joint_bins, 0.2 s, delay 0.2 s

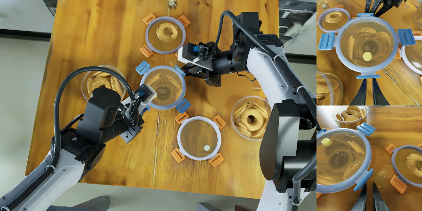R joints 5 130 94 -47 -50 -82, 429 -60 47, 0 78 -63, 100 0 0, 9. L joints -23 85 34 3 16 16, 311 52 58, 50 -50 -71, -71 -71 0, 9. Camera 155 2 782, 23 1 -97, 7 -100 1

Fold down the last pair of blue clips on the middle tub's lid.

128 128 134 121 127 126 22 128 119 131 118 128 128 22
